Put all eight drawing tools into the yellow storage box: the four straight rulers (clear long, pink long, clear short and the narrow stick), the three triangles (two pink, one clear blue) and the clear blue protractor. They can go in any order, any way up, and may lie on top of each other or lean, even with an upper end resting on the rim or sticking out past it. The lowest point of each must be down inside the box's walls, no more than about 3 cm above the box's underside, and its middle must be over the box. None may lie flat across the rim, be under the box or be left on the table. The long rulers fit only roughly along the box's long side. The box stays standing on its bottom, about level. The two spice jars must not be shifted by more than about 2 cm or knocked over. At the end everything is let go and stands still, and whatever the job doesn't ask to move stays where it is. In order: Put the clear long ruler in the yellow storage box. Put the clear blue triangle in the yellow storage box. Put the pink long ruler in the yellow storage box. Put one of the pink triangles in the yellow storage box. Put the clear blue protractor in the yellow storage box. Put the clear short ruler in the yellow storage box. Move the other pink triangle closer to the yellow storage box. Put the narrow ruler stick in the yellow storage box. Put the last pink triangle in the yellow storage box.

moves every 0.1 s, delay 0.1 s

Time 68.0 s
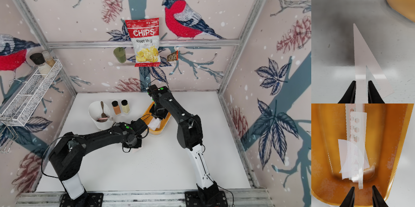C551 R506702384496600508589507456031 L469712351503596527600498496018

R554491453499468495515 L523465538502510498490
R555495452498464496522 L510486518498508500490
R553492452499462497515 L503494506497505500490
R552494452500463498519 L499497501498503499490
R552498451499464498512 L500496502
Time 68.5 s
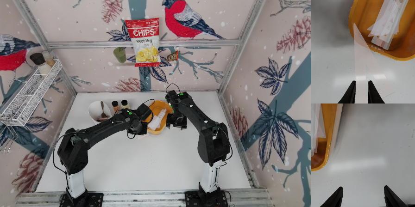C551 R532696359499600500600501493069 L476701361508595530599496487018

R541505461499471498506 L501495503
R531511471500477499500 L501495504
R516512485500485499500 L501495504
R507509495501490500500 L501495503
R501505502502493500500 L501495503
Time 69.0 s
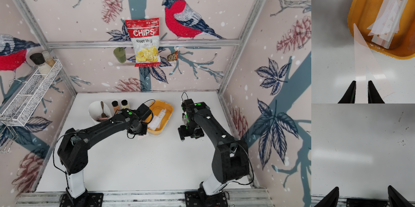C551 R544697347500600498599500516075 L476701361508595530599496486018

R500504502502496500500 L501495504
R500504500 L501495504
R501504500 L501495504
R501504499 L501495504
R501504499 L501495504
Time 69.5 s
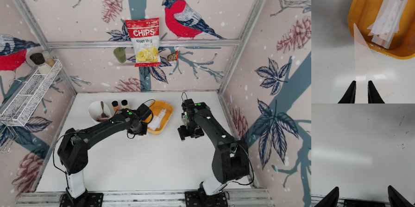C551 R544697347500600499598500519075 L476701361508595530599496486018

R501504499 L502495503
R501503499 L503495502
R501503500 L503495502
R501502500 L503495502
L503495502
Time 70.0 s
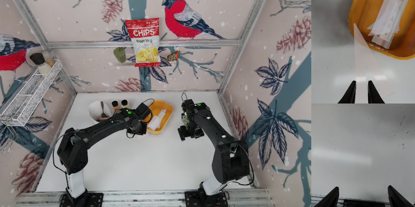C551 R544698347500600499598500519075 L476701362509595529599494486018

R501502500 L502495502
R501502500 L502495502
R501502500 L502495502
L502496502
R501502500 L502496502
L501497502
L501497501
L501497501
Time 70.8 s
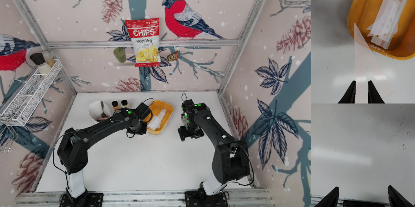C551 R544698347500600499598500519075 L476700362510595529599494486018

L501497501
L501497501
L501497501
L501497501
L508497513502501499490
L514497524503503498490
L524498543505505498490
L529504553505507498490
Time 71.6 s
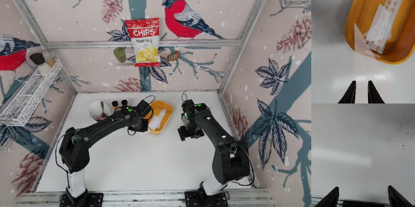C551 R544698347500600500598500520075 L481697369513594533598491484018

L533506559505508499490
L533505559505508499490
L526512545503507500490
L517522531502506501490
L506541511495504505490
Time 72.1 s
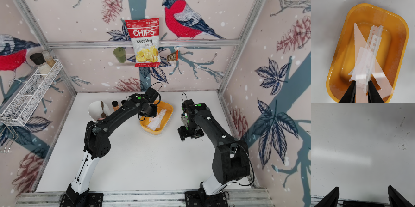C551 R544698347500600500598500520075 L494697392520589540596489476018

L502552503492502507490
L501551500491501507490
L499547498491501506490
L499530498494500504514
L499516499497500502510
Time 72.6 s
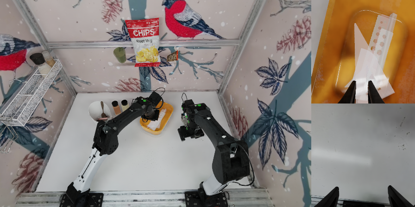C551 R544698347500600500598500520075 L495712392515594532597493475019

L499508500499500501507
L500506500
L500506500
L500506500
L500506501
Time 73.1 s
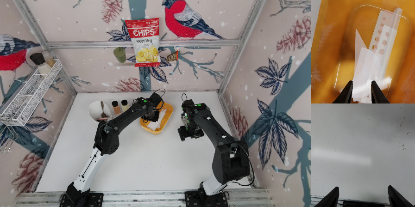C551 R544698347500600500598500520075 L494713392514594531597494475028

L500506501
L500491501501500499500
L500475500504500497500
L494459495505501496500
L488443490506501495500
L470445474502502498511
L454457461497503501511
L441477449492503505516
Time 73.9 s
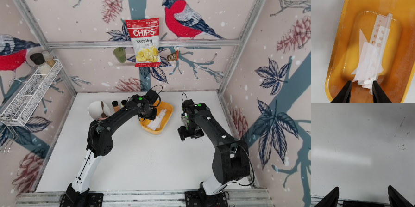C551 R544698347500600500598500520075 L489701387516593533596493474035

L438489446489504506511
L438494444487505507515
L439494442487505506510
L438493440487506506515
L437493438486506507511
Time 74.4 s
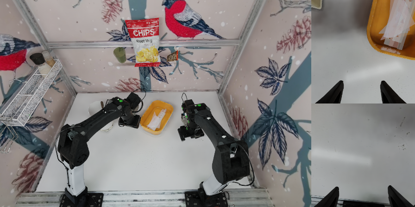C551 R544698347500600500598500520075 L463696368508598519596497472059

L438496439486506507513
L438501439486506507508
L450508447487505505500
L461512456490505504500
L480510473493504502500
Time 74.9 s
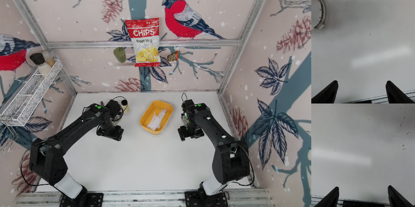C551 R544698347500600500598500520075 L438695347501600505595500468074

L491507483496503501500
L497503491498502500500
L498503492
L498502492
L498502493
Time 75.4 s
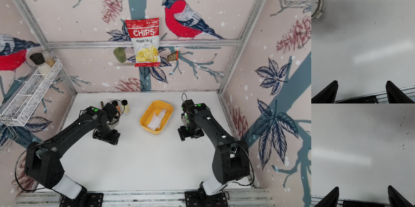C551 R544698347500600500598500520075 L436696345500600502594501465074

L498501493
L498502493
L498502493
L498502493
L498501493
L498501493
L499501494
L499501495
L499501495
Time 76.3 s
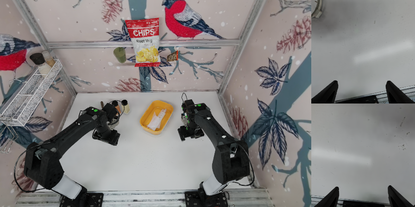C551 R544698347500600500598500520075 L436696344500600502594500465074

L499501495
L499501495
L499501495
L499501496
L499501497
L500500498
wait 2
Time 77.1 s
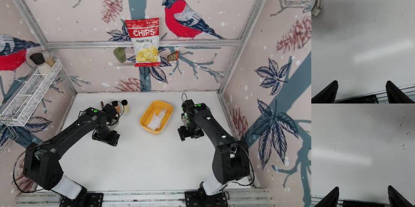C551 R544698347500600500598500520075 L436696343500600501594500465074

hold
hold
hold
hold
hold
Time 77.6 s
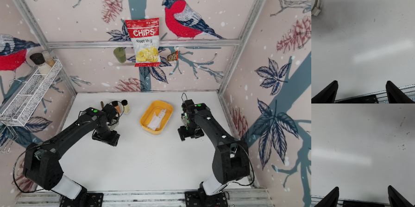C551 R544698347500600500598500520075 L436696343500600501594500465074

hold
hold
hold
hold
hold
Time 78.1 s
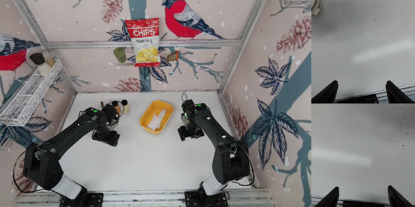C551 R544698347500600500598500520075 L436696343500600501594500465074

done
